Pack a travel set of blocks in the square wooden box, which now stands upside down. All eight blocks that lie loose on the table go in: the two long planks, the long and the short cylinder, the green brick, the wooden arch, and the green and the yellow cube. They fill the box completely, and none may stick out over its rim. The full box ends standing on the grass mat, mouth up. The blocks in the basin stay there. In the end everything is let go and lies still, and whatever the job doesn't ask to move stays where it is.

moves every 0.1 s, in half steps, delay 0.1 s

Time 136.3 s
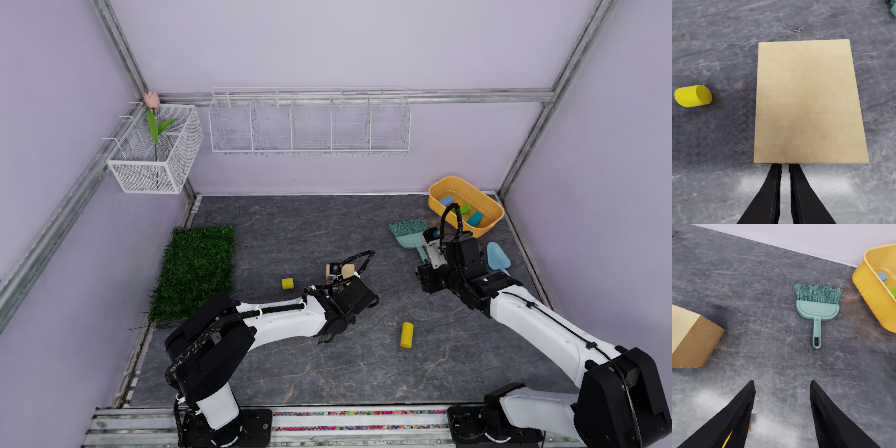C550 R555690367476573564594500535054 L495710352498581559600503500009

L504422472497540500540
L495398469500562494540
L464400485506582492529
L429424498509592495507
L409464508510596502500
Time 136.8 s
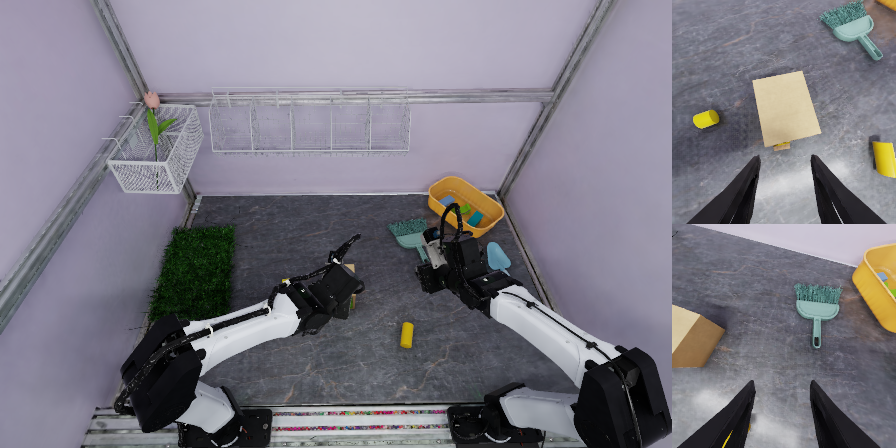C550 R555690367476573564594500535054 L490692352520578559596497471054

L420482511510602502500
L436502508510602499500
L443514504507602496500
L452520495506598495500
L456518494504594493500
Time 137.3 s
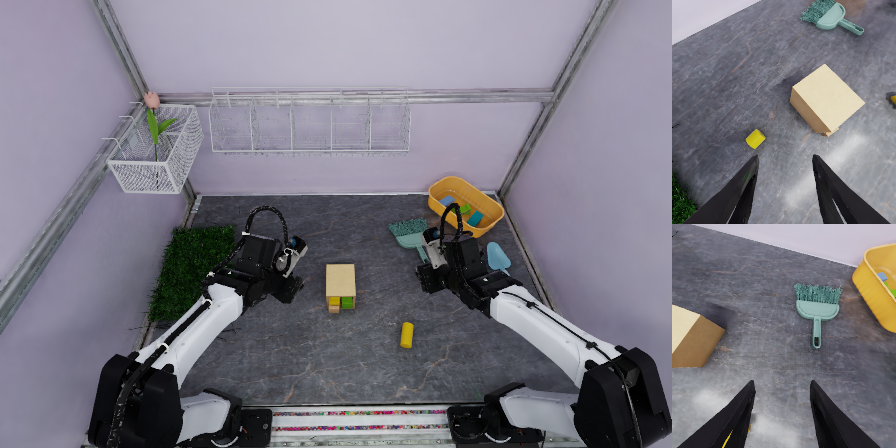C550 R555690367476573564594500535054 L467693360542579545574499433054

L463502502509590489500
L463492504515588486500
L464510506510580485500
L460528504506572483500
L470530503505560485500
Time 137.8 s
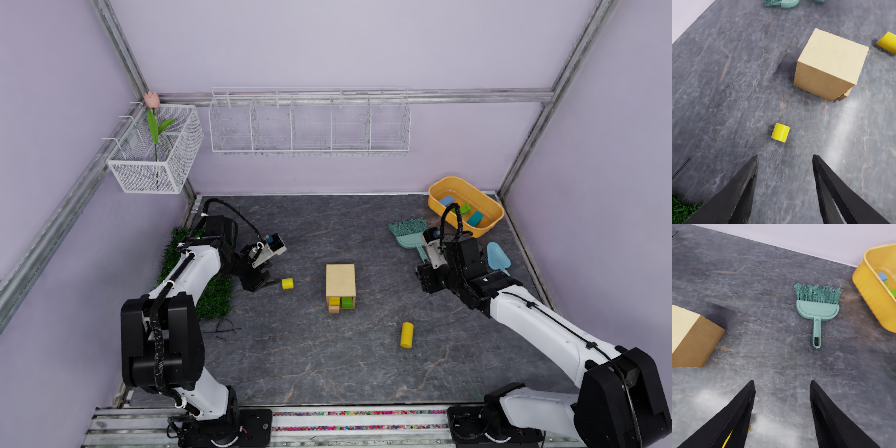C550 R555690367476573564594500535054 L452697369559577525539500408054

L477524505509550486500
L499532496505540485500
L512546492499530484500
L519538482492520486500
L519516479493512487500
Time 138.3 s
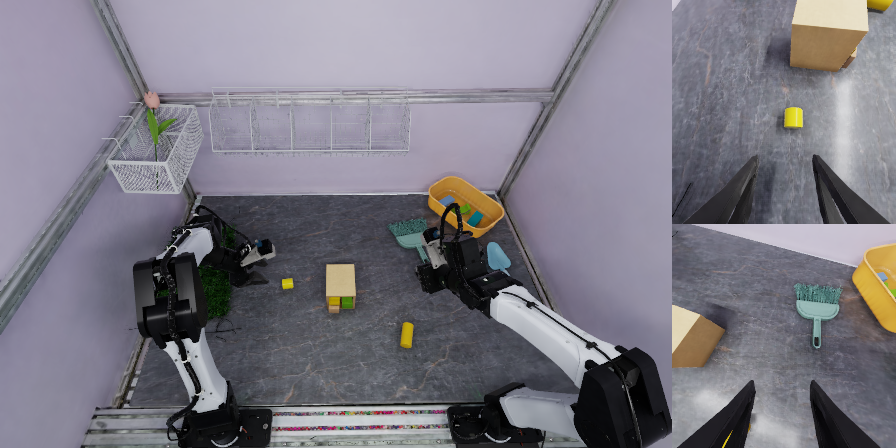C550 R555690367476573564594500535054 L447709372565575512517501402054

L518490484496506487500
L517482486498504489500
L517482486496502487500
L518484484495502488500
L515486486495500488500
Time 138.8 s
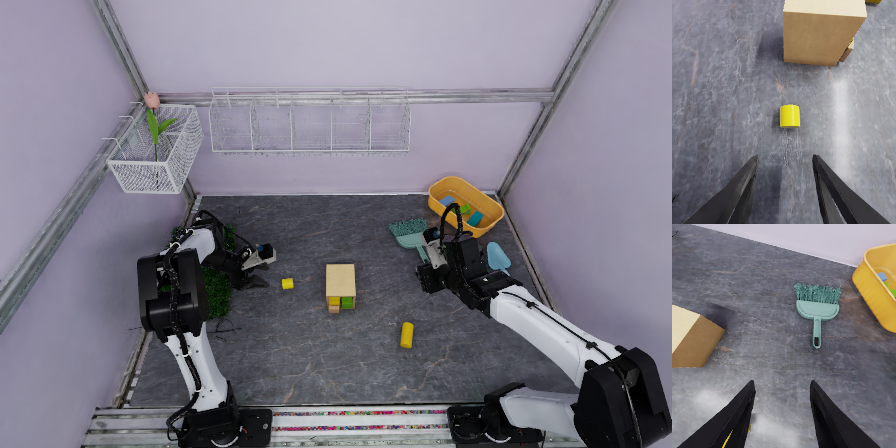C550 R555690367476573564594500535054 L448709372567573511515501401054

L510490490496500493500
L507492493
L503496497
hold
hold
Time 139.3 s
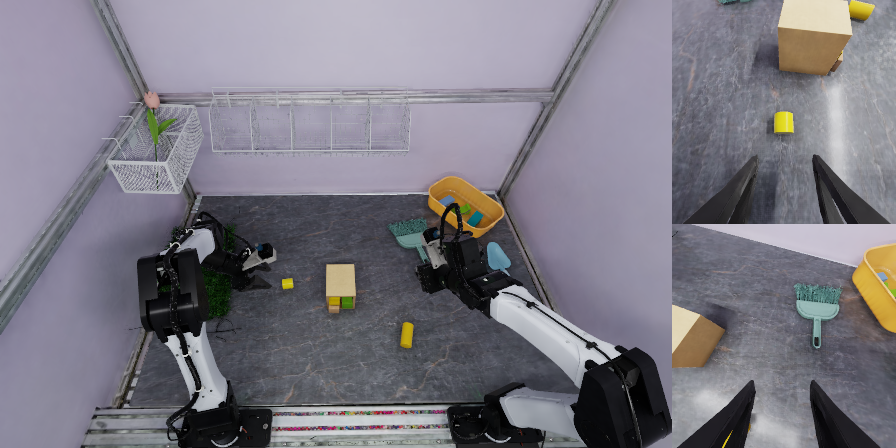C550 R555690367476573564594500535054 L450708370570571509515498401054

hold
L514520512504498502500
L529540522507498502500
L536554521
L542560516501498501500
L532558508
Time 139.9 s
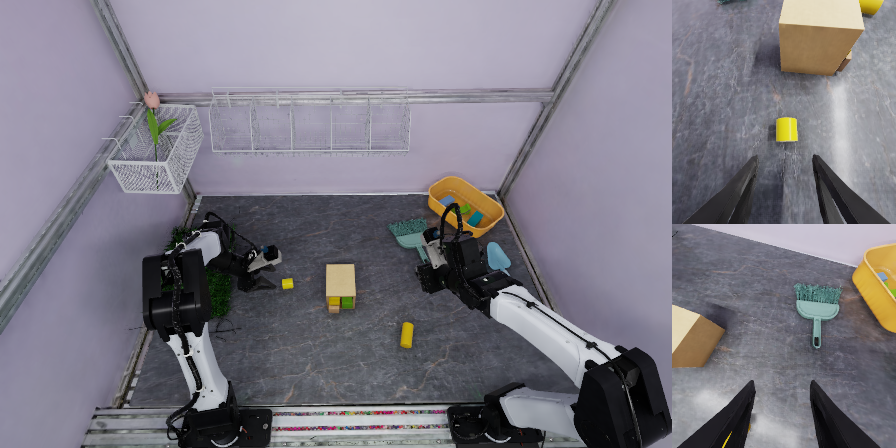C550 R555690367476573564594500535054 L454712372569571511514502401054

L527558502494498500500
L514546500494498500500
L507536502
L503528500
L501526499
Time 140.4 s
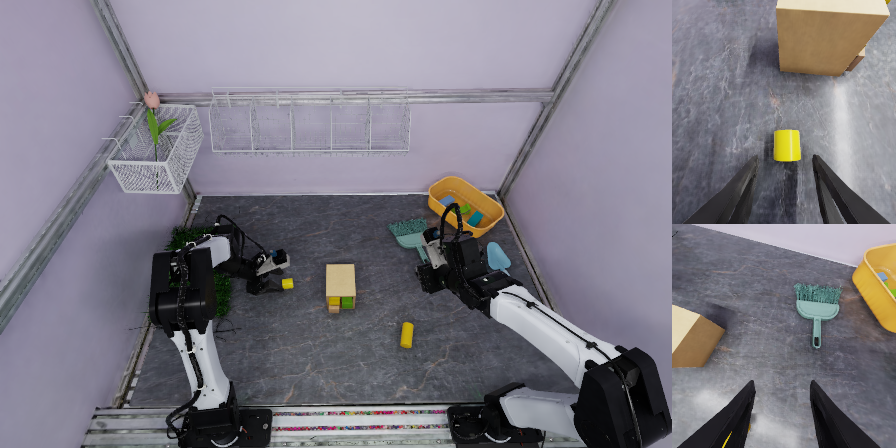C550 R555690367476573564594500535054 L457716373569571511514502401054

L502526496494498500500
L503524494494498500500
L503522494494498500500
L503512497
L501506501
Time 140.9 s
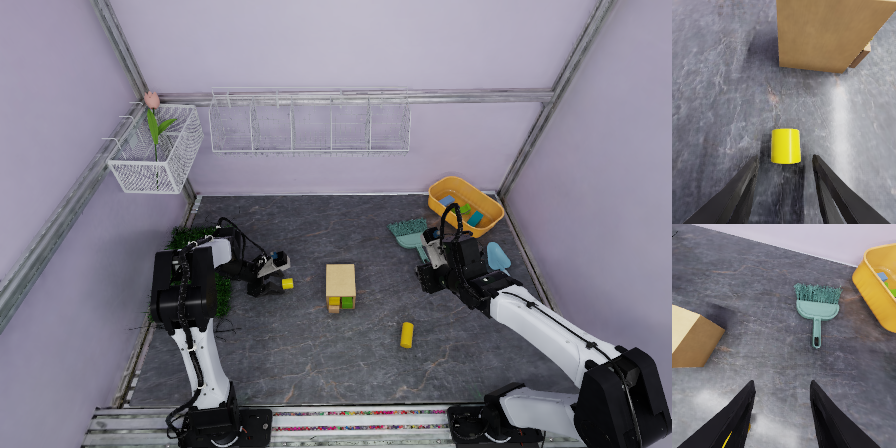C550 R555690367476573564594500535054 L457719372570571510515499401054

hold
hold
hold
hold
hold
L499500499499500501464
